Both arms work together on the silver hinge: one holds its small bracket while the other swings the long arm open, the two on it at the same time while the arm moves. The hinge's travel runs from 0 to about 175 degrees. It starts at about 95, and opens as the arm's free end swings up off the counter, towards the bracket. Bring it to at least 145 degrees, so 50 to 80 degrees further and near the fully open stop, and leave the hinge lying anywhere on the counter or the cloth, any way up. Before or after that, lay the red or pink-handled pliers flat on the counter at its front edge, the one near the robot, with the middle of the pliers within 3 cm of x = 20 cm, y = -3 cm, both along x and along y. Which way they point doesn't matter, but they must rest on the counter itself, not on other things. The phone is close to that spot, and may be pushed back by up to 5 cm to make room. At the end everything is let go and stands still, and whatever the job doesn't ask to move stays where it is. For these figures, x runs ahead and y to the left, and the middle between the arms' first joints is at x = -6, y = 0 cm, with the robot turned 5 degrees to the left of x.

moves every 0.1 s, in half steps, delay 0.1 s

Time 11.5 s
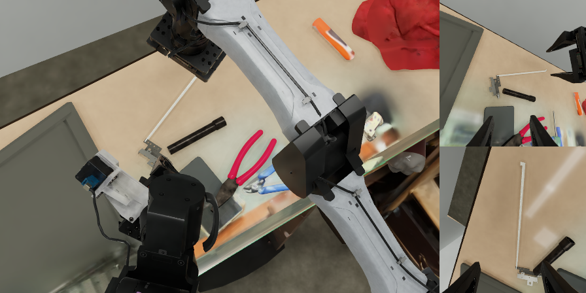C569 R484669352484598515583521448067 L475654299479559578567451556040

hold
R493480506505500504500
R492466508508500508500
R493468506506500507500
R502496496
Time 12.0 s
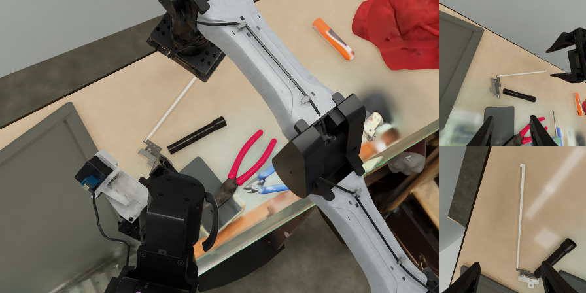C569 R484669352484597516582522447067 L475654299478559578567451556040

R503504493
R502504495
R499504497
R498506499
R498510499
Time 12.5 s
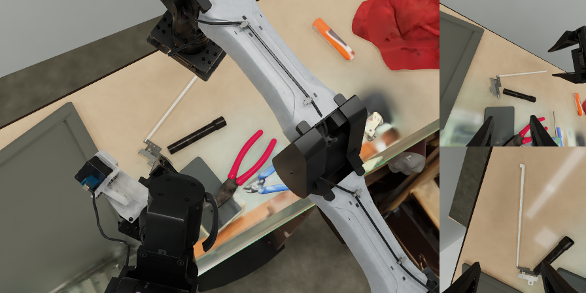C569 R484666352483597517582523447067 L475654299478559578567451556040

R499516497
R501520498
R500520500
R500516500
R499508502
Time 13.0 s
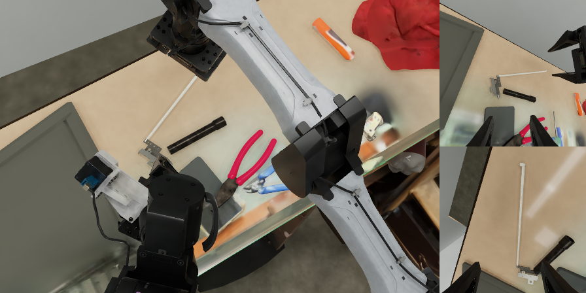C569 R484668352484598515582521447067 L475654299478559578567451556040

hold
R499496502
hold
hold
hold
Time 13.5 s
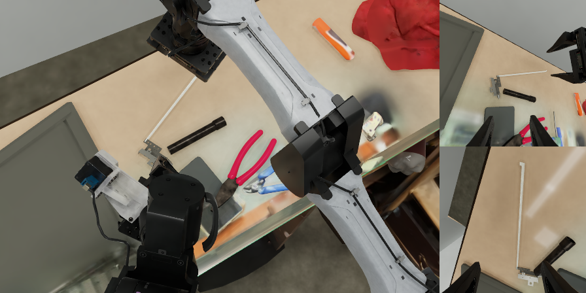C569 R484668352484598515582522447067 L475654299478559578567451556040

R498518504498500499492
R494536508498500499492
R493564512496500498480
R489582515496500500484
R492588514496500500477
R489568515500500504485
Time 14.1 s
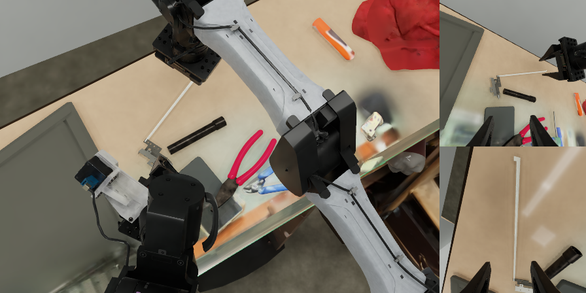C569 R485681351488599508583515446042 L475654299478559578567451556040

R480514526510500511492
R479500528512500512492
R485498520509500508492
R491508511507500505500
R496508505
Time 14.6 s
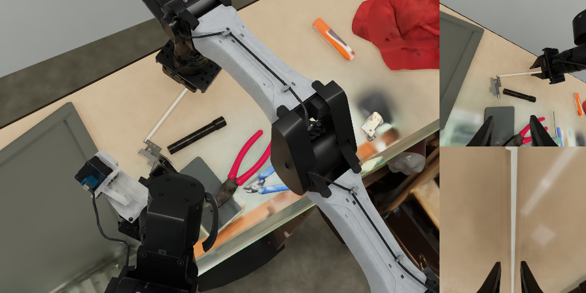C569 R484691353487599508582516445023 L475654299478559578567451556040

R497506503
R495496507505500504500
R495498507505502504500
R495500507505502504500
R495506507
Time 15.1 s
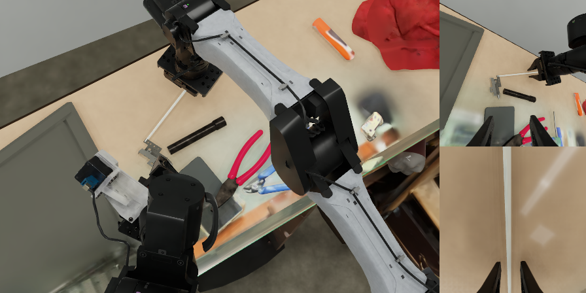C569 R484693353487599508582515445023 L475654299478559578567451556040

R496510505
R496510505
R496510505
R496510505
R496510505
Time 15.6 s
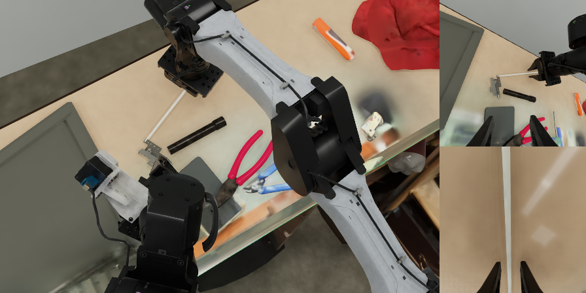C569 R484693353486599508582516445023 L475654299478559578567451556040

R496510505
R496510505
R496510505
R496510505
R498510505
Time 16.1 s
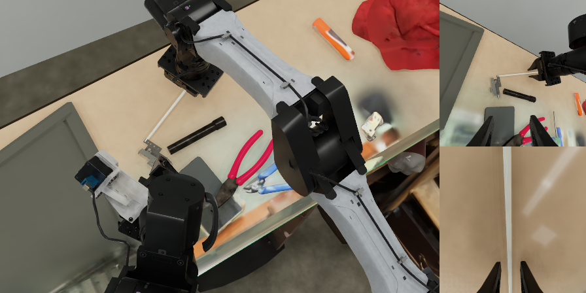C569 R484693353486599509582517445023 L475654299478559578567451556040

R498510504
R499510502
R500510500
R500510500
R500510500
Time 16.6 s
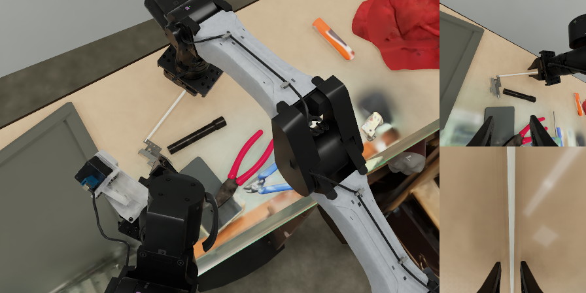C569 R484693354485598510581518445023 L475654299478559578567451556040

R500510500498500499477
R500510500498500499477
R501508498496500498492
R503508497
R503508497
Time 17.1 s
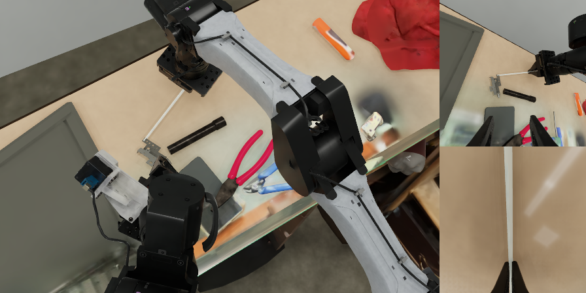C569 R483694354484598511581519445005 L475654299478559578567451556040

R505508493
R508494492
R508480492
R510458487
R512434483
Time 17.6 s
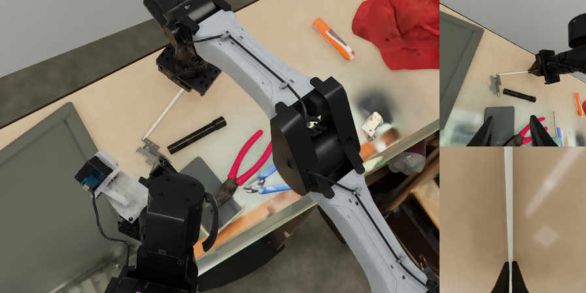C569 R483693354485598509581517445005 L475654299478559578567451556040

R515412480
R513390481
R516382479
R517370477507500505496
R513386481508500506496
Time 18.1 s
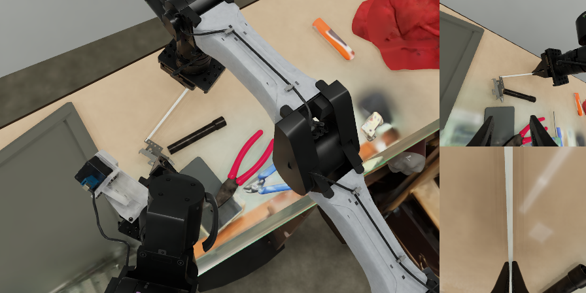C569 R486687351488599505582513444005 L475654299478559578567451556040

R507402490510500507496
R502426495508500506496
R502444495507500505496
R502446496507500505496
R501446498507500505496
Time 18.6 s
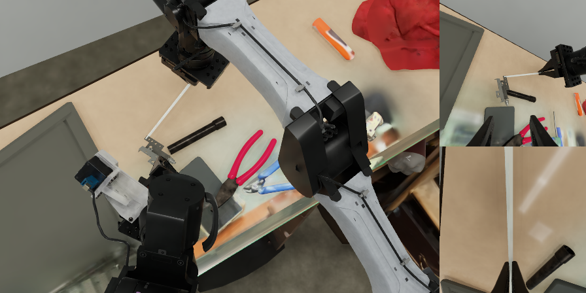C569 R487680349488599506582513444005 L475654299478559578567451556040

R500448500507500505496
R497452501507500505496
R497464503507500505496
R497482501
hold
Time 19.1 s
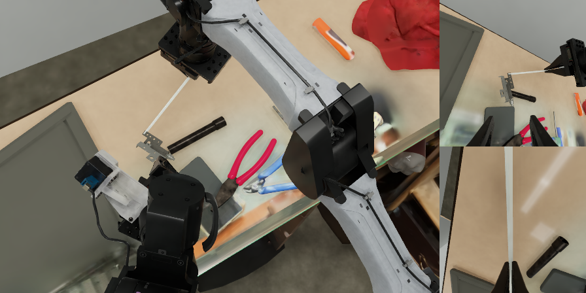C569 R487672349485598509581518445005 L475654299478559578567451556040

R498512499
R497518501
R497516501
R497516501
R497516501
R500516500
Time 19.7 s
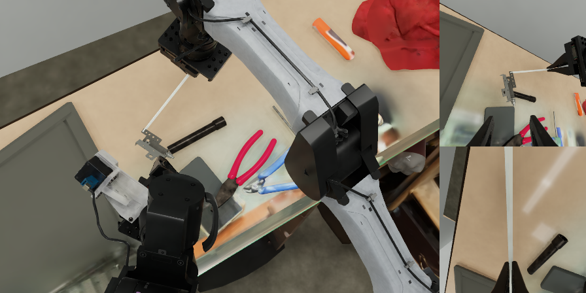C569 R487671349484598510581519445005 L475654299478559578567451556040

R500516500
R501516498
R500512500
R501510498
R501508498
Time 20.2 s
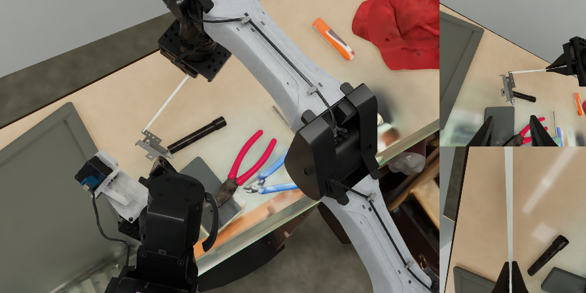C569 R487673349485598509581518444005 L475654299478559578567451556040

R500504500
hold
hold
hold
R498494499
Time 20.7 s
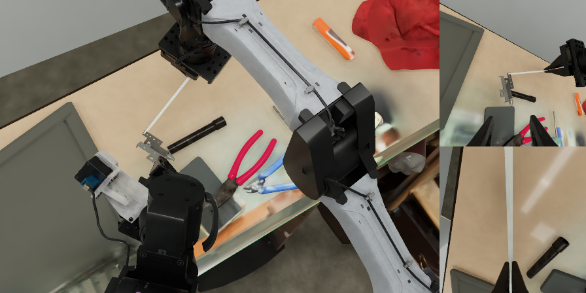C569 R487674349486599509581517444005 L475654299478559578567451556040

R500494500
R498494504499498508496 L502498505502500501505
R498492505496498514496 L505498509504498500505
R494490508492496527496 L510496517507496499500
R494486513490494537496 L515496526512494499500
R491476516491492544496 L519496532513494499500
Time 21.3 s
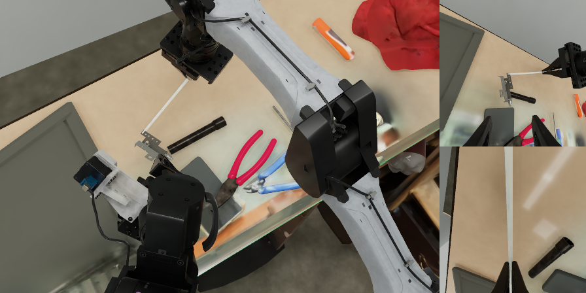C569 R487677349480598504580518443005 L474654300477558578566450557045

R485452520496490549496 L522494534514496497500
R475434517501490548496 L525486533514496497500
R474434510505490537496 L520482529514498497500
R476440505504490535496 L520480529514498497495
R481446503503490534496 L520480529514498497495
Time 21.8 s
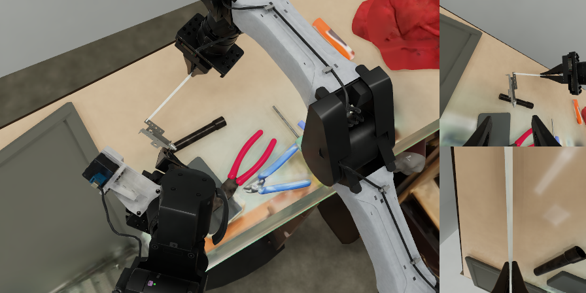C569 R486678352460592496575530442005 L476655303474554580564448556043

R484446506500490535496 L524482530514496497500
R489446510500492535496 L524484530514496497500
R490448509503494528496 L519484526512498497500
R489454506506494520496 L515484520510500498500
R488458501507494514496 L512484516508500497500
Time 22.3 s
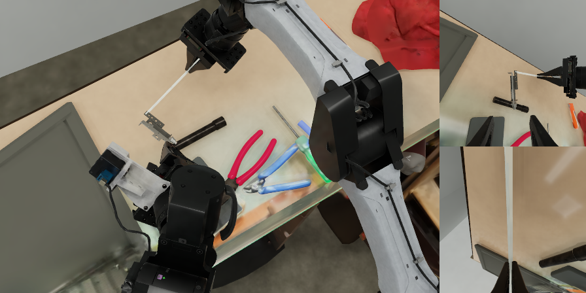C569 R486676354449586493572538441005 L477654305473551581563446555040

R490462498508494512496 L513486515505500498500
R492462499507494510496 L513486515505500498500
R494462499507494510496 L513488515505500498500
R494460499508496508496 L512492512
R496464500508498508496 L508498506
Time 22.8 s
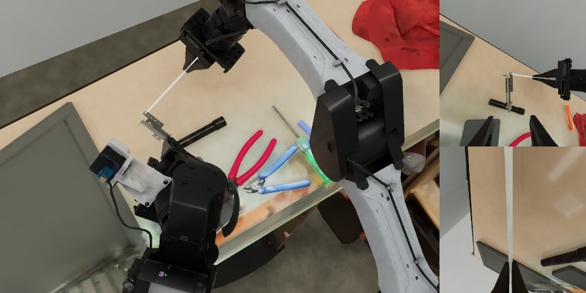C569 R485675353446584492572540443005 L478653307473550582563444554040

R497472501505500504496 L505500502
R499490502
R502510501
R502516501
R502516501
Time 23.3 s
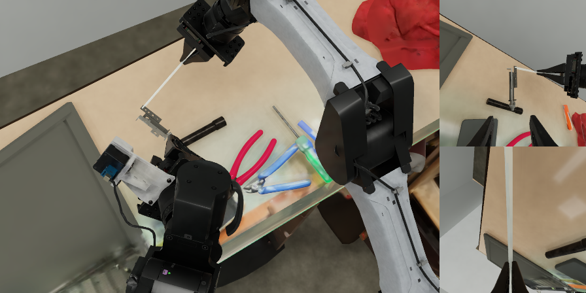C569 R484669354444583495570545445005 L479653307473549583562444554040

R502516501
R502516501
R502516501
R503518499
R503518499
R503512499
R503508499
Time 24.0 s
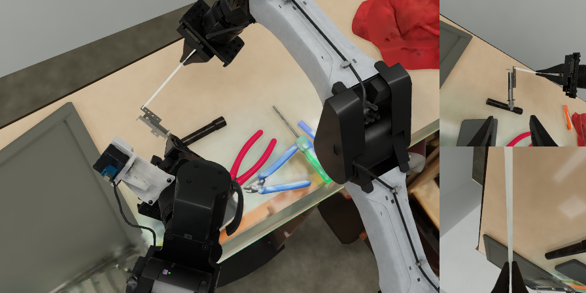C569 R484670354444583494571544445005 L479653307473549583562444554040

R503504499
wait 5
L488504512503500497500
L477510523506500496500
L480510522504500495500
L481514524
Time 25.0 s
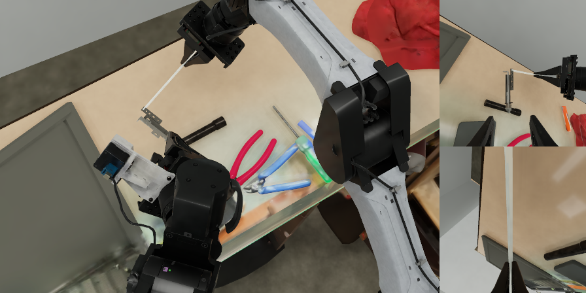C569 R484671354445583494571543444005 L478654309473548583561442553040

L485512524
L488512527
L489508519
L490506518503504499493
L491504516502504501493
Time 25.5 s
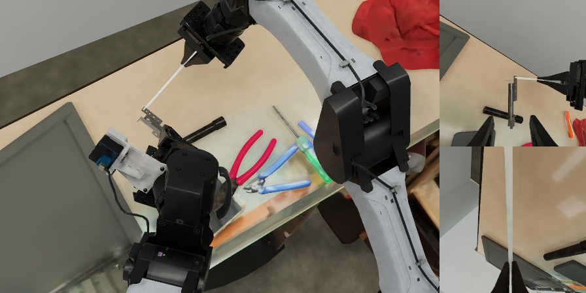C569 R484671353445583494571543444005 L477656313473548583561441553037

L489506519
L487510519
L487510519
L489506515
L492502509
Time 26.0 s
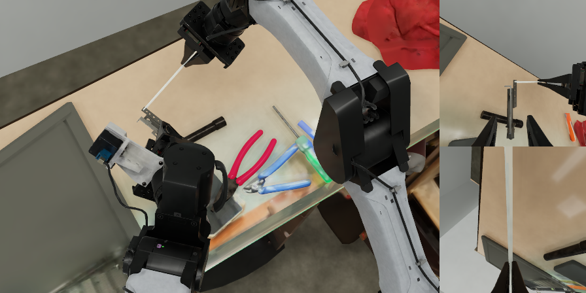C569 R484671353445583494571543444004 L476658316473548584561441553034

L493500506
L494500504
L494500504
L492500503
L495500502
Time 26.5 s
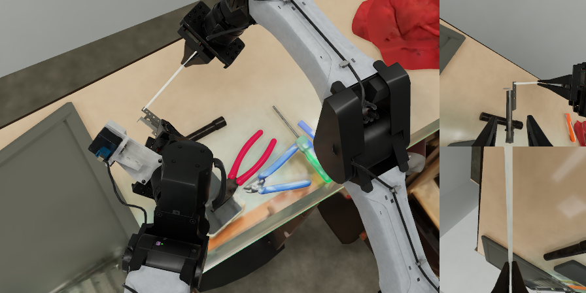C569 R484671353445583494571543444004 L475658316474547584561441552034

hold
hold
hold
hold
hold
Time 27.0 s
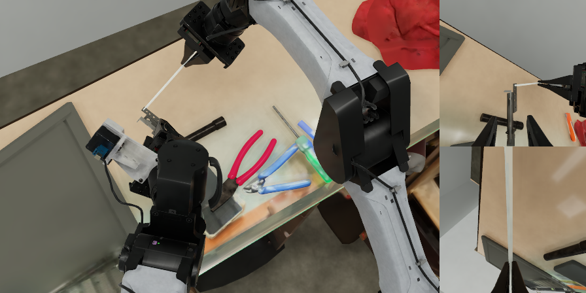C569 R484671353445583494571543444004 L475658317475548584562441552034

L498500499501500498466
L498500499501500498466
L498500499500500500486
L500500500501500498494
L500500500501498498494
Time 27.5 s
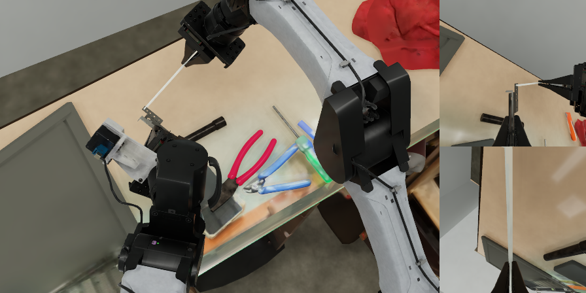C569 R485671354445583494571543444004 L475658317475548584562441552006

L500500500501498498494
R502490501508502497496
R506482501512504492496
R514462504526508485496
R521436507537512479496 L497492501
R522422505546516474496 L497490503
R518418504550516472496 L495490502504496500494
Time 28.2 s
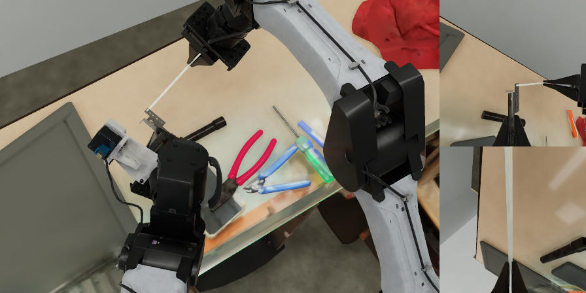C569 R488669353451587504571542443004 L476660316476550584563442552006

R514420497548516471496 L495490502
R511422494547514473496 L496492500
R512426488545516472496 L497492501
R514428484545516472496 L499494502
R511430479545516472496 L501494503
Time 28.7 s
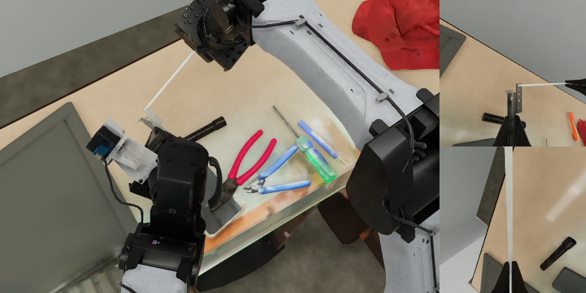C569 R491655352471589536574544449004 L475659316474549583562442553006

R510430476543516471496 L502494501
R509432474544518469496 L502494501
R507436468542518468496 L504494502
R509454475531514479496 L504496502
R507460475529512480496 L504496502
